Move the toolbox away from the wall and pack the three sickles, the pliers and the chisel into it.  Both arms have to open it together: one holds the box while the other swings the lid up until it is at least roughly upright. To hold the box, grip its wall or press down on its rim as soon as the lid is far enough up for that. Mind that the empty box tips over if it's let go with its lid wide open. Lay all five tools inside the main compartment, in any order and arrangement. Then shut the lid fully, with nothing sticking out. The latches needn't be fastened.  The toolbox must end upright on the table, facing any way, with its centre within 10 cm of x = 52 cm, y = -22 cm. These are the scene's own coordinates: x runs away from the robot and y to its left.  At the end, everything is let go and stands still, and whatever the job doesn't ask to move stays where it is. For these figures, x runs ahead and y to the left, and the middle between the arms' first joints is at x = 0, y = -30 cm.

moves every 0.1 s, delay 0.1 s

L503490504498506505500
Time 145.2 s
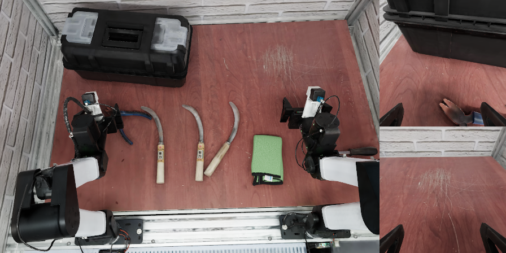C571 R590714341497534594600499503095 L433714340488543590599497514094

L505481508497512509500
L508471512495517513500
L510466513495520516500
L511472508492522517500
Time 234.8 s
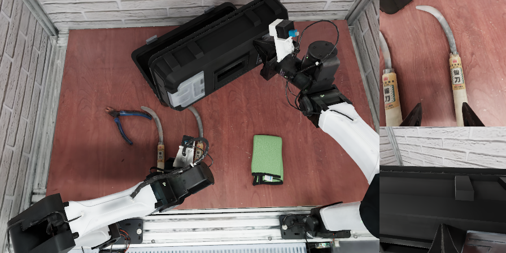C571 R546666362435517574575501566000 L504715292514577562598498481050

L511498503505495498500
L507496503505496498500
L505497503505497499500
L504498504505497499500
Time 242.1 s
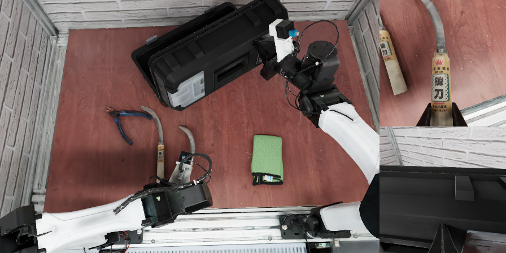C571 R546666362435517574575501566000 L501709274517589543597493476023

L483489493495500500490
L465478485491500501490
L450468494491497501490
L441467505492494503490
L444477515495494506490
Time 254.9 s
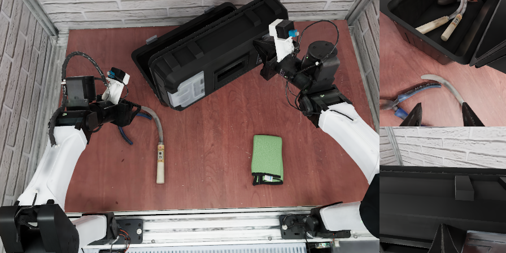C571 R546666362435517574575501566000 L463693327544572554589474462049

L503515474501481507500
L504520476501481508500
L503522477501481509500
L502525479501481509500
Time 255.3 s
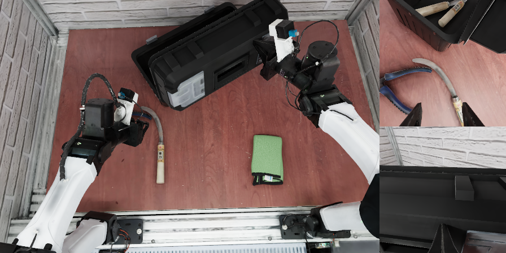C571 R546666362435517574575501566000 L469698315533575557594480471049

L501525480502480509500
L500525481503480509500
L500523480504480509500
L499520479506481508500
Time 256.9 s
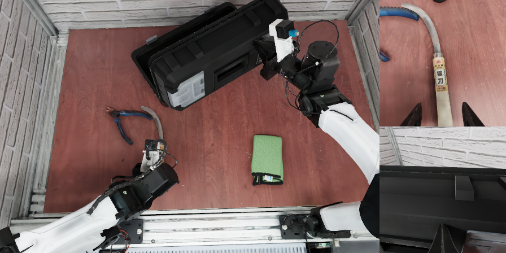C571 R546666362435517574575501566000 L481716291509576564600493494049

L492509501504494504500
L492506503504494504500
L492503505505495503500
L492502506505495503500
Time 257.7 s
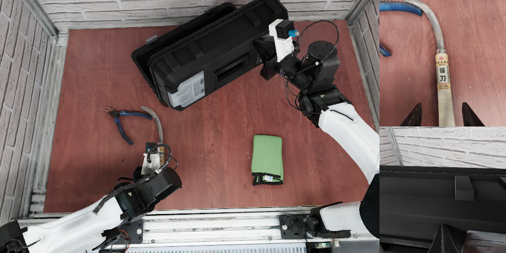C571 R546666362435517574575501566000 L480718291504575566600496498049

L497500502
hold
hold
hold
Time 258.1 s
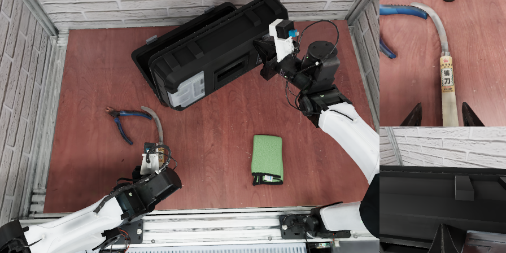C571 R546666362435517574575501566000 L479718292503574568600497499049

hold
L504506501
L507512503499499500500
L509516505
L509517506
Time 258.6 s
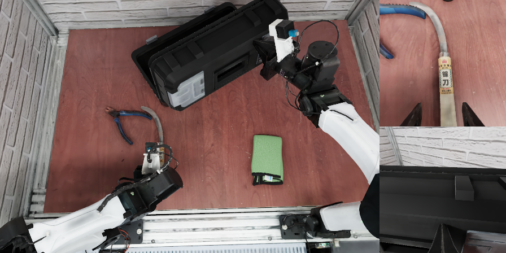C571 R546666362435517574575501566000 L480721292501574567600498500049

L507516506
L507512507502499496500
L506512506502499497500
L505512506
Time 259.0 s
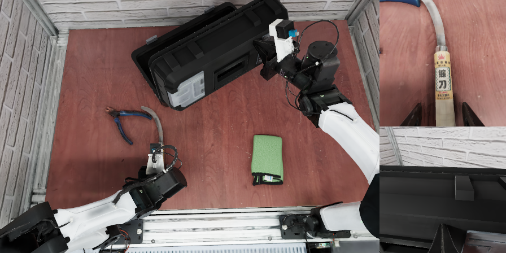C571 R546666362435517574575501566000 L481727293501575566600499500049

L504510505
L503509505
L500509502
L497509499
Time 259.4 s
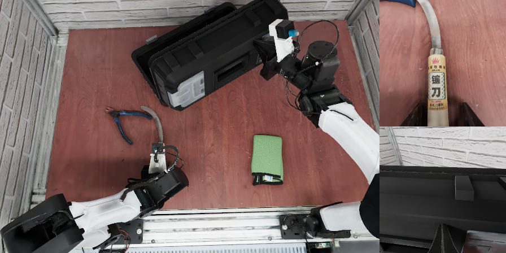C571 R546666362435517574575501566000 L483728296501571570600497501050

L496509496496501501460
L496509494495502501460
L497509493495502501469
L498509493494502501477
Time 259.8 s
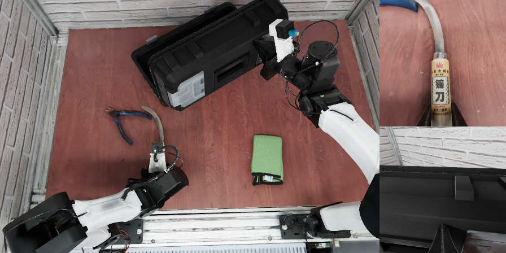C571 R546666362435517574575501566000 L482728296501570571600496502023

L498509493494502501477
L498508493495502501477
L497503493495502501490
L497498494495502501490
L486482492493499501490
L477465491492495501490
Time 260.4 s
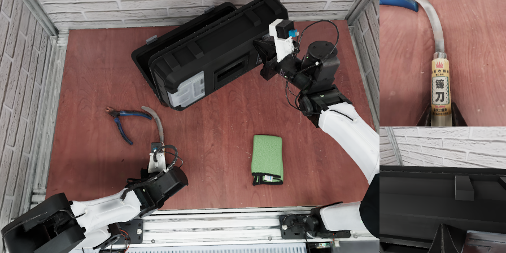C571 R546666362435517574575501566000 L481728295501572569600496502023

L481469493493495501490
L488480496496496502490
L492496496496499504490
L495498498497499503490
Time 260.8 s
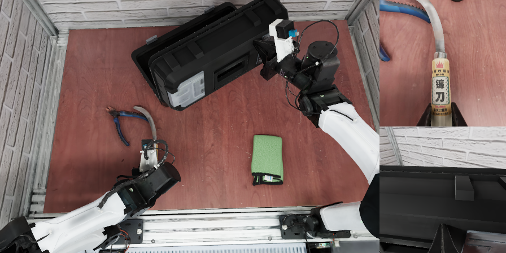C571 R546666362435517574575501566000 L477721293498576565600498506023

L500494502
L501493502
L501494502
L501495502
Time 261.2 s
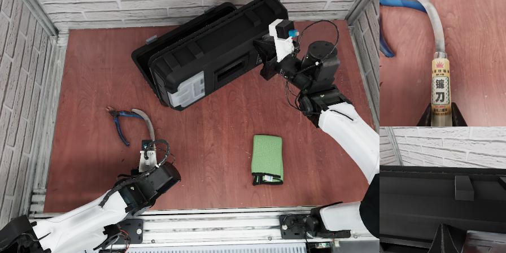C571 R546666362435517574575501566000 L476721293497577563600499506023

L502496502
L502496502
L502497502
L502497502
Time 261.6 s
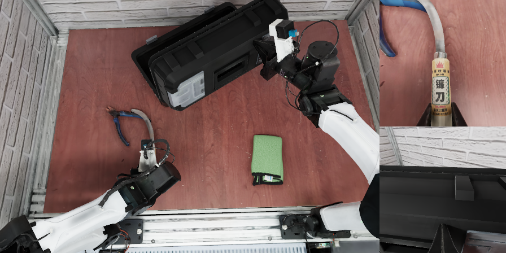C571 R546666362435517574575501566000 L476721293497577563600499506023

L502498502
L502498502
L502498502
L502498502
L502499502
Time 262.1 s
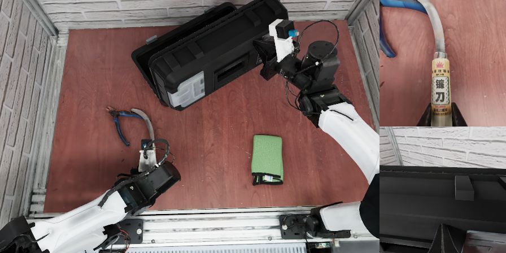C571 R546666362435517574575501566000 L476720294497577563600499506023

hold
hold
hold
hold
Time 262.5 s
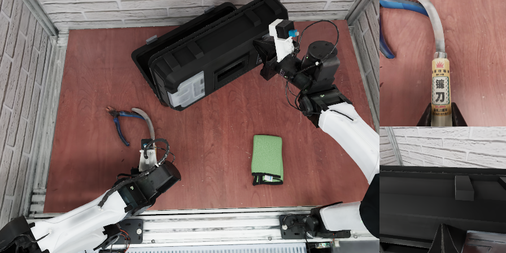C571 R546666362435517574575501566000 L477720294498577564600498506023

hold
hold
L484497501498496500490
L469494501496493500490
L458492500494490500490
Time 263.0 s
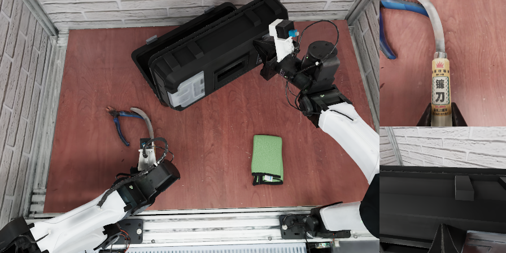C571 R546666362435517574575501566000 L473718296495576564599495513023

L456486507494495500490
L456484514494499501490
L471473527498507499490
L489464536502515497490
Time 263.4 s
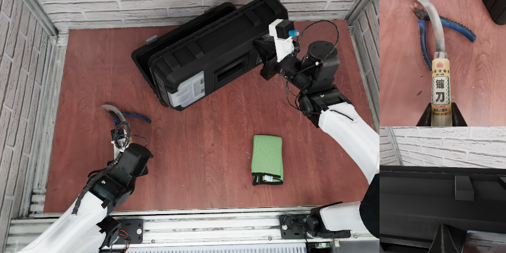C571 R546666362435517574575501566000 L456711304487577563596493528023

L506459542505523496490
L514456547508525495490
L519458551509527495490
L522457553511528494490
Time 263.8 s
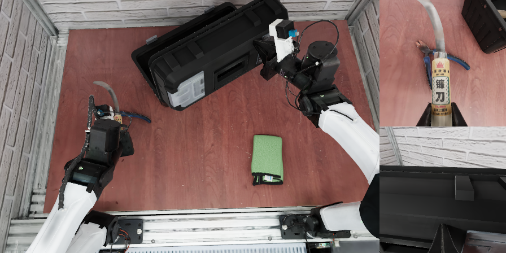C571 R546666362435517574575501566000 L454697317499574567598488514023

L521462550510528495490
L520464547510527495490
L519468544509527495490
L517476543506528496490
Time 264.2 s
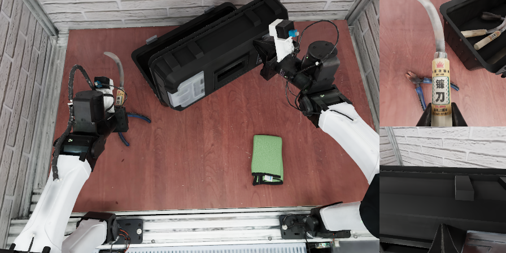C571 R546666362435517574575501566000 L455688331515570570599485495023

L516480543504530496490
L518482542504531495490
L521484538504533493490
L527482532506532490490
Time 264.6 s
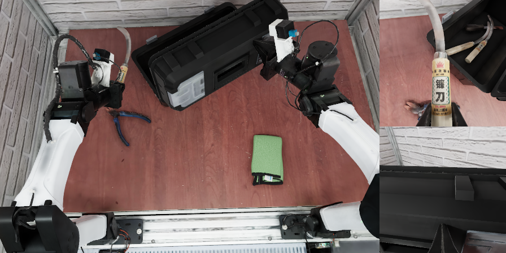C571 R546666362435517574575501566000 L454682346531567567595483473023

L530479529508531487490
L534474525510529484490
L535470524511528482490
L536467523512526480490
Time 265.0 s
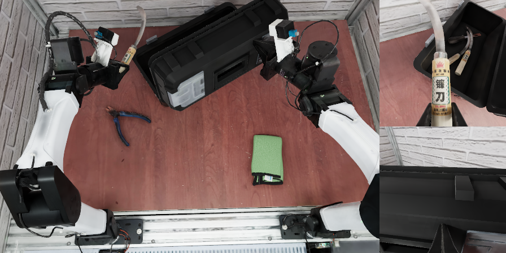C571 R546666362435517574575501566000 L458676357553558562584477451023

L536467522513525479490
L536467522513524479490
L536465523514524479490
L538464524515524480490
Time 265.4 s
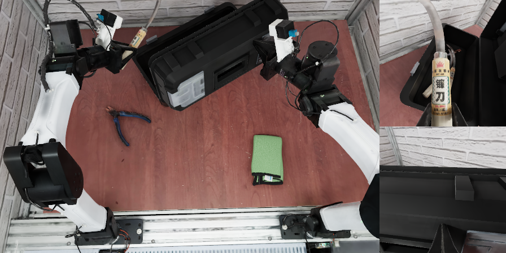C571 R546666362435517574575501566000 L464669366571542556569470435023

L540465523515524480490
L544472521513525482490
L548479519512526484490
L547497513508524491490
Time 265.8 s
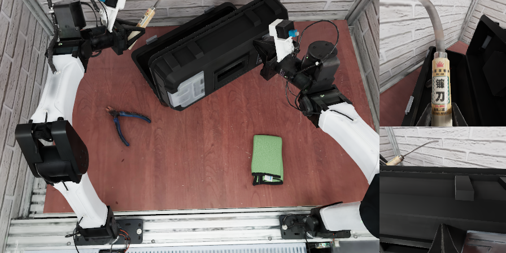C571 R546666362435517574575501566000 L471662376585524548553472420023

L544512507504522498490
L540523502501519502490
L534534495498516507490
L529545488495513511490
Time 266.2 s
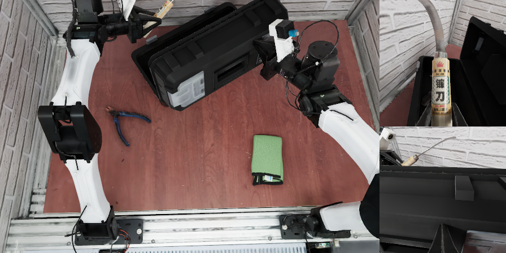C571 R546666362435517574575501566000 L481666382590524536541477412023

L524551486493511514490
L520554486492508516490
L518557486492507517490
L516559485491506517490
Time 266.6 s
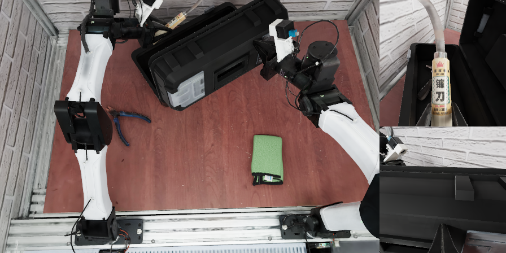C571 R546666362435517574575501566000 L487679381587539529540479411023

L515558485492506517490
L514557486492505517490
L513556486493505516490
L512554487493505515490
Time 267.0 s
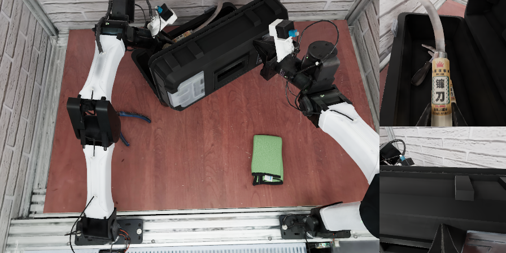C571 R546666362435517574575501566000 L491694379579557524542480411023

L511551487494504514490
L510540489495504510490
L509535489495504508490
L508533489495504505490
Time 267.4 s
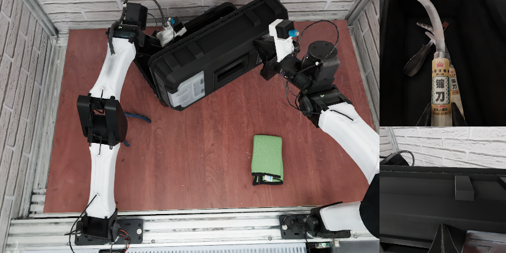C571 R546666362435517574575501566000 L493705378570567522543484411023

L508533489494504504490
L509529489495504503490
L510527489495504502490
L510523489495504501490
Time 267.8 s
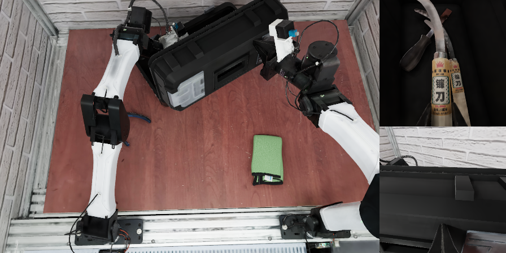C571 R546666362435517574575501566000 L492710378566572521544485412023

L510523489495504500490
L510524489495504500490
L510524490495504499490
L511524490496504499490
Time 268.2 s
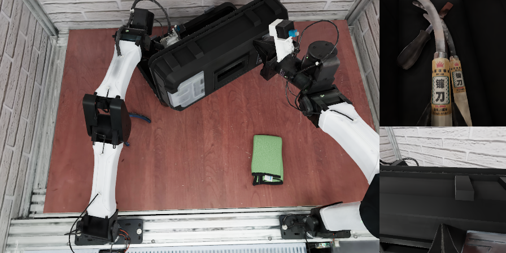C571 R546666362435517574575501566000 L493713378565573520545485412023

L511522490496504499490
L511519490496504498490
L511514491497504498490
L510513491497504497516
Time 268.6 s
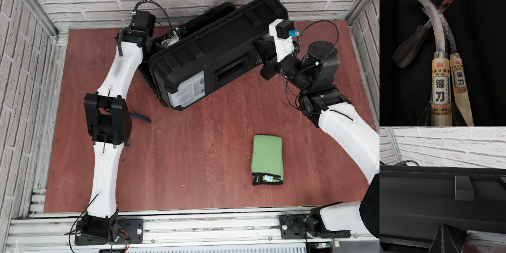C571 R546666362435517574575501566000 L493715378564574520545485412023

L510514490496504497516
L510513490496504497514
L510510490496504497500
L508509491496503498500
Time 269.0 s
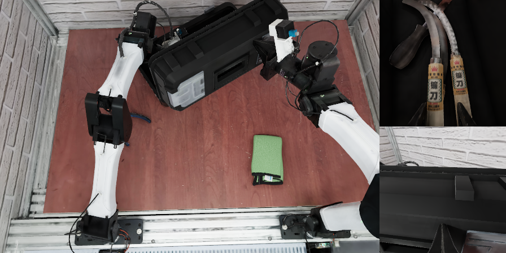C571 R546666362435517574575501566000 L494716377565574519543485411037

L505508493497502498500
L502506494497501499500
L500502497
L499497501
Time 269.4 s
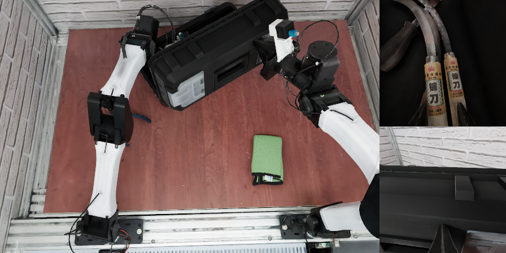C571 R546666362435517574575501566000 L495719375566573515541481411037

L499496501
L499495502
L499495502
L499495502
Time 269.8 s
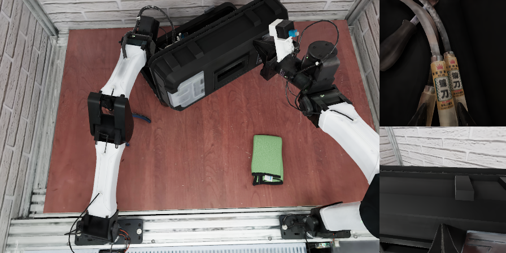C571 R546666362435517574575501566000 L495719375567573515541481411037

L499497502
L499497502
L499498502
hold
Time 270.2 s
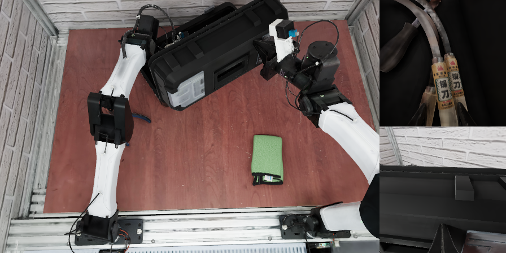C571 R546666362435517574575501566000 L496718375567573516541481411037

hold
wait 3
L495492498
L491483496500499499500
L489471496500498497500
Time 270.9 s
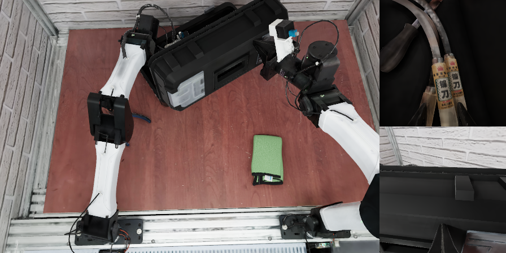C571 R546666362435517574575501566000 L495718375567573515541481411037

L487459497501497495500
L485442500502496492500
L486430501504495489500
L488425503504494487500
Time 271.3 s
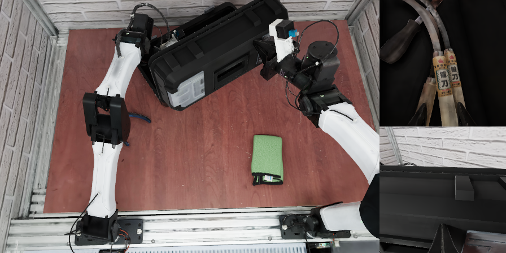C571 R546666362435517574575501566000 L491712375569571515543477413037

L491425503504493486500
L492427503503492485500
L492428503502491484500
L491428504502490484500
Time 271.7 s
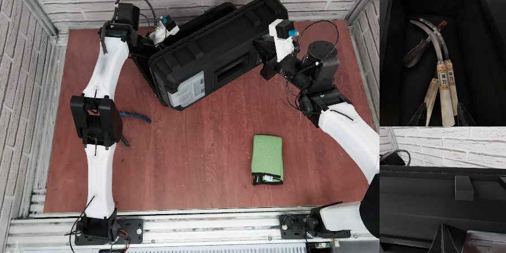C571 R546666362435517574575501566000 L488697376575563521547473416037

L489427505503489484500
L487428505503488484500
L486429504502486484500
L480436499501483486500
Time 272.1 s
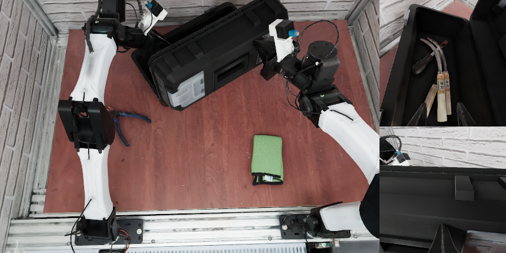C571 R546666362435517574575501566000 L484682378579553530553465422037

L475442494500480488500
L470458487499479495500
L467470484499479501500
L467486482499480507500
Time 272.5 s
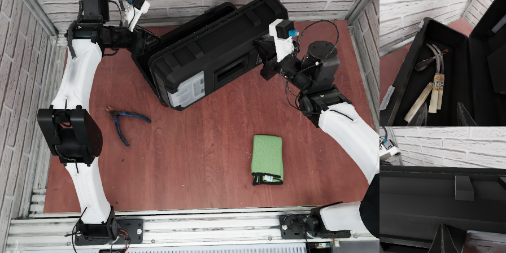C571 R546666362435517574575501566000 L476673374576550541563456436037

L467500481498481511500
L467509481497483513500
L467513482498484515500
L467514481498484515500
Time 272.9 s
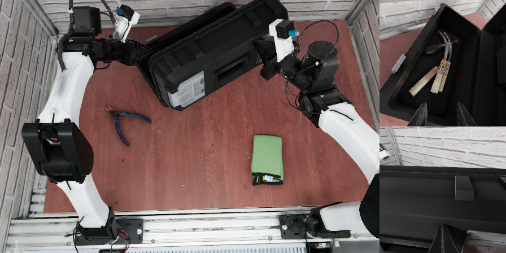C571 R546666362435517574575501566000 L470679366564562545576458450037

L468514480499484516500
L468512479499484516500
L467512480500484516500
L466511480501482515500
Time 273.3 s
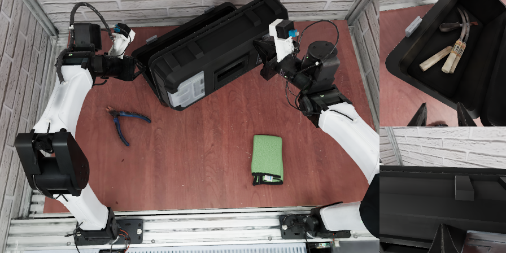C571 R546666362435517574575501566000 L464689358550574545586465462037

L466512479501480514500
L465509478503476512500
L465506478505473511500
L467506479506472510500
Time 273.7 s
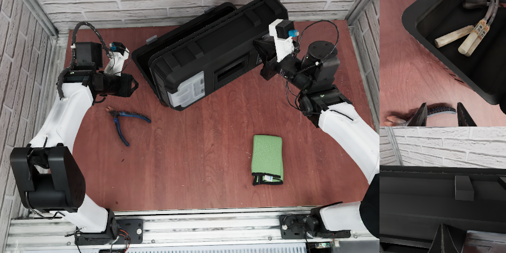C571 R546666362435517574575501566000 L457698348533582547594474480037

L469507481507473511500
L471511483506474511500
L472514482506475511500
L474513481506475511500
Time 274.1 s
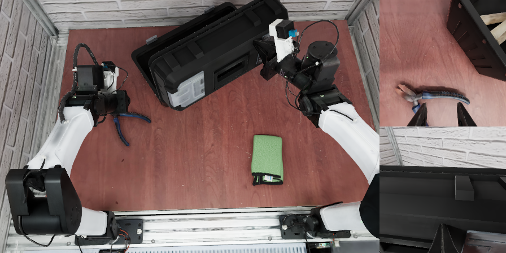C571 R546666362435517574575501566000 L451707340513585550599483502037

L474510481506476511500
L479501489507481509500
L480498492508482508500
L482498493508483507500
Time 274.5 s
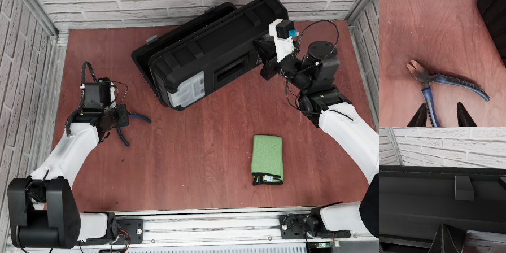C571 R546666362435517574575501566000 L447713334499587550598491518037

L483500490507484506500
L484499491507486506500
L487495496507489505500
L489495499507491505500
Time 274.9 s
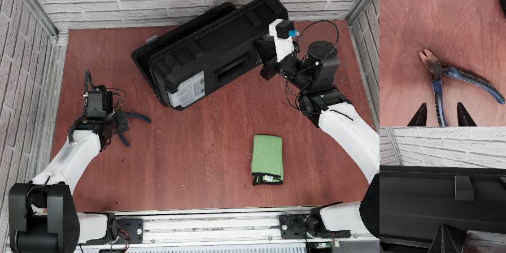C571 R546666362435517574575501566000 L444716330490587549596495529037

L491496500507492504500
L491498499506493504500
L492499498506493504500
L492498499506493504500
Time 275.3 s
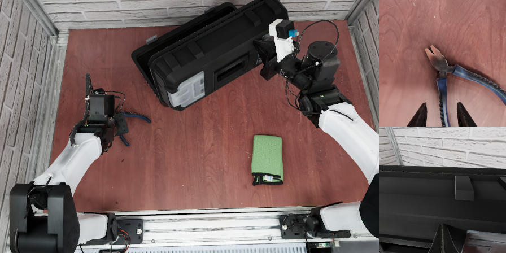C571 R546666362435517574575501566000 L443718329487586549595496532037

L492498499506494504500
L492496501506495503500
L493494502506495503500
L494493502506496503500
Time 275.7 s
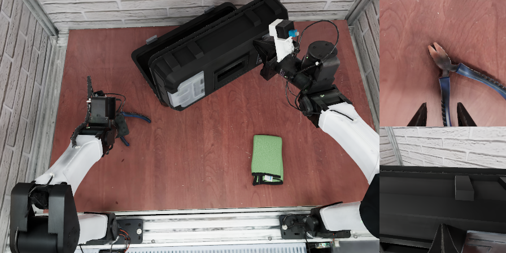C571 R546666362435517574575501566000 L442719329486586549594496534037

L494493502505496503500
L494494501505496503500
L494494501505496503500
L495494501504497502500
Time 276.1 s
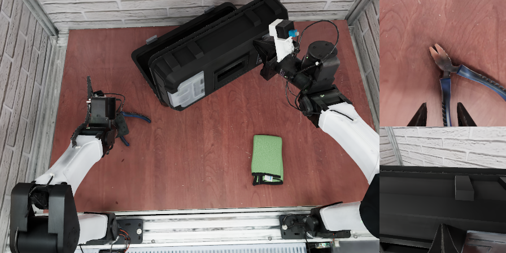C571 R546666362435517574575501566000 L441719329484585550593497536037

L497494502504498502500
L498496502
hold
hold
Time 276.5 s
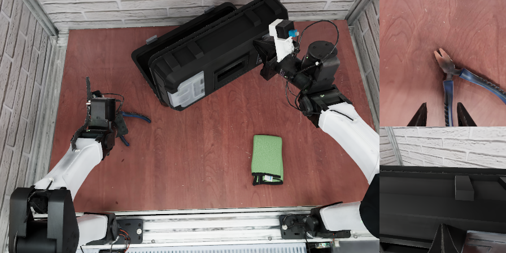C571 R546666362435517574575501566000 L441718329481583553593497537037

hold
hold
L504506499
L508512498499502499500
L509518499
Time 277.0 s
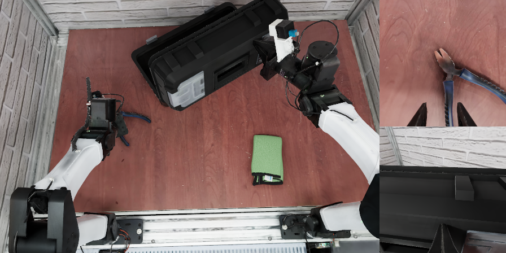C571 R546666362435517574575501566000 L441718329481582554593497537037

L507521501499502500500
L504523503499502500500
L502522504
L501519505
